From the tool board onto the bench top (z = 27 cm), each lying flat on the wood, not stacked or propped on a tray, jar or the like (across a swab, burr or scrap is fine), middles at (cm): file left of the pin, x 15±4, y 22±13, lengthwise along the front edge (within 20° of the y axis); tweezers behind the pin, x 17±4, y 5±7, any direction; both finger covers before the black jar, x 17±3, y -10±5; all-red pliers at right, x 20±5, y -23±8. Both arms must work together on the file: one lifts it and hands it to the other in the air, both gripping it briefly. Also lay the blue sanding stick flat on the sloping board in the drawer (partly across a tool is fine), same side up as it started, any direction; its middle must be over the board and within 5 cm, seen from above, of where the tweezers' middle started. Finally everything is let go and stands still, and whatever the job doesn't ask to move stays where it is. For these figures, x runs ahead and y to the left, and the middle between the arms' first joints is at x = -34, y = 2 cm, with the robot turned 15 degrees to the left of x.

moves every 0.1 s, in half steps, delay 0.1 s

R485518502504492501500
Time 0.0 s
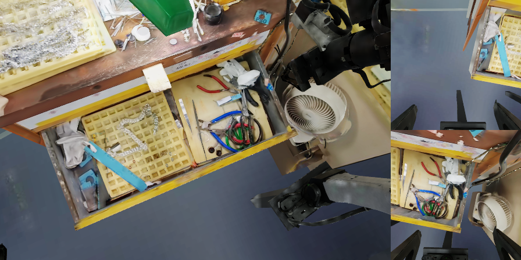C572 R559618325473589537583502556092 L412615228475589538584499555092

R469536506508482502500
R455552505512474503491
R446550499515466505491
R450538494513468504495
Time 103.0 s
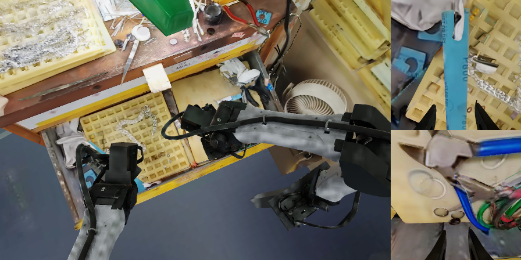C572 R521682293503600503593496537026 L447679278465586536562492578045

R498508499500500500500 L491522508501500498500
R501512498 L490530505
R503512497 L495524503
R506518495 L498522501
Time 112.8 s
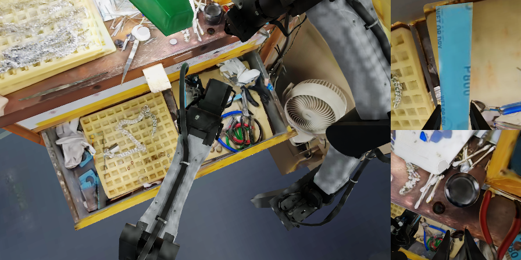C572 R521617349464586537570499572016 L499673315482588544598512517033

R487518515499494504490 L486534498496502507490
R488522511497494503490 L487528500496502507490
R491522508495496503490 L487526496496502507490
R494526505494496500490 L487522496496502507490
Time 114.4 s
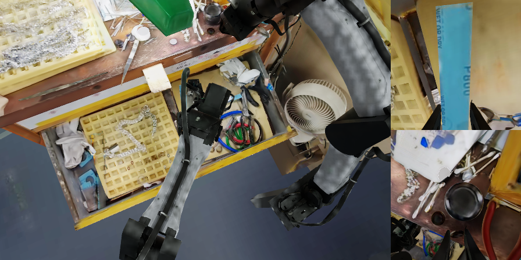C572 R519619351460584536568501574016 L498677315480588543598515515033

R502504501
R502504501
R502504501
R502504501
R502504501
R502504501499500498514 L502498501500500500514
R502504501499500498510 L502498501500500500509
R502504501499500498506 L502498501500500500505
R502496501
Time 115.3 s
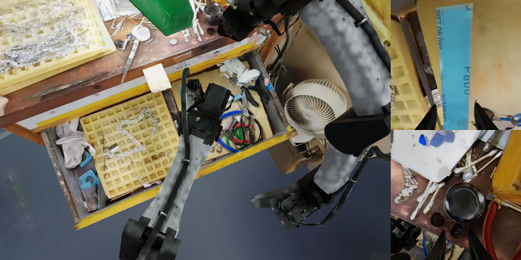C572 R519620351460585535567501574026 L498677315479588543598515515042

R502492499 L502494501
R502490499 L501492502
R502482499 L505482506
R505474497503500503500 L507476506
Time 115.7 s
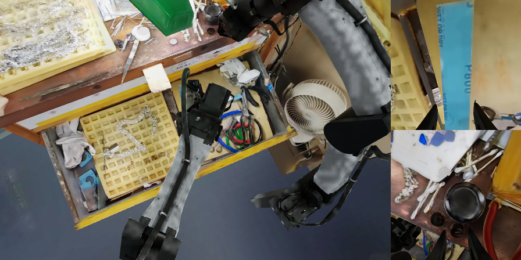C572 R519620351461586534567501574026 L498677314479589541598516515042

R508464494507500506500 L510466503508500500500
R511454491508500507500 L511462497510500501500
R520444483512500510500 L513454485512500503500
R525430478515502513500 L520436475514500502500
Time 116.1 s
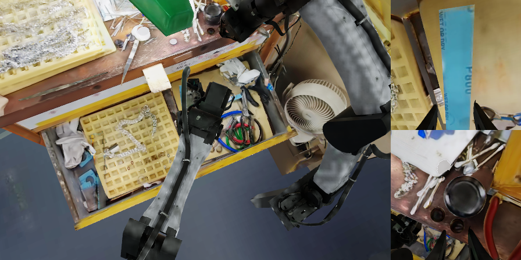C572 R521620350462587533568501574026 L498677314477588541597518515042

R532418468518500516500 L527414466520500502500
R535406458520500518500 L527404464523500500500
R539402453520498518500 L525396457522498502500
R538404449519498520500 L524396453522498502500
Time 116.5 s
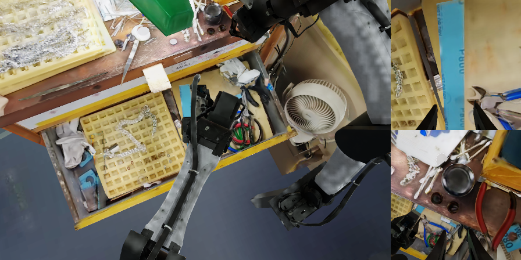C572 R526612347460583538569500572026 L502670307475585546597520514042

R527428458514496517500 L516416467518496501500
R513448469509496513500 L509436484515496498500
R502464480505496510500 L500456494511496497500
R499470483506496508500 L497464495509498498500
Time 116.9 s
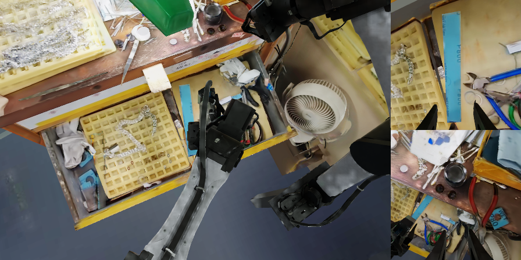C572 R530607343458581541569499572026 L504665304474583550596521515042

R498470485505496510500 L499462496509498497500
R498470485505496510500 L501458498509498497500
R498470485506496508500 L502460499509498497500
R501474488507498506500 L502474499505500497500
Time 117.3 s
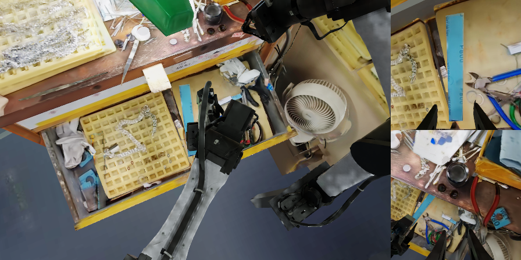C572 R530605342456580541568500573026 L504661304474581552596520517042

R500482494505500504500 L504490499
R499490498 L504502499
R498496501 L504504499
R497498503 L502504499
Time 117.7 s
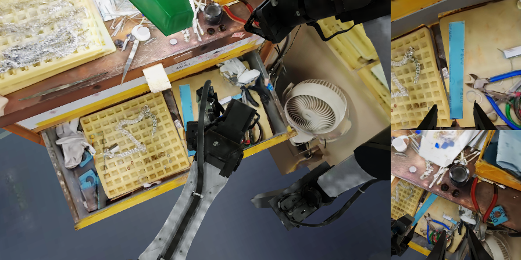C572 R530603341454578543568500573026 L504660303474581553597519517042

R497498503
R497498503
R499498504
hold
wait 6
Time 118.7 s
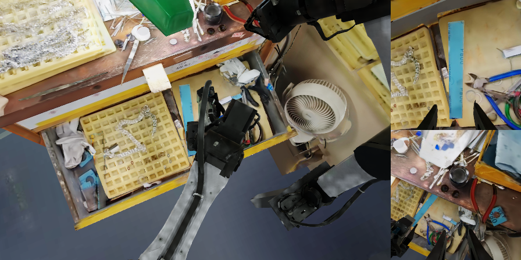C572 R530603341454578543568500573026 L504660303474581553597519517042

hold
hold
R499504502
hold
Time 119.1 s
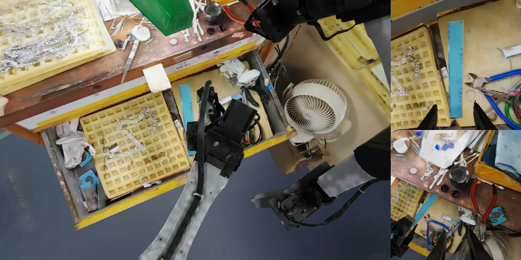C572 R530603341454578543568500573026 L504660303475581553597519517042

hold
hold
hold
hold
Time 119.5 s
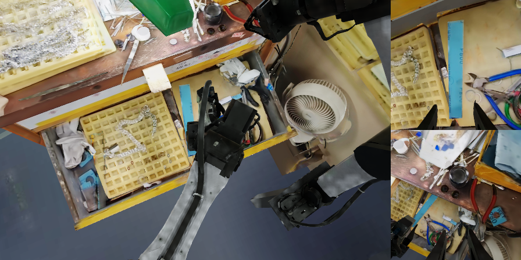C572 R530602341454578543568500573026 L504660303475581553597519517042

hold
hold
hold
hold
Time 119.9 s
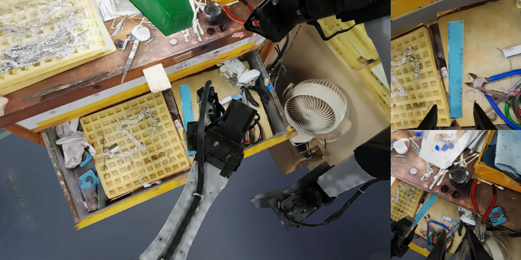C572 R530602341454578543568500573026 L504660303475581553597519517042

done
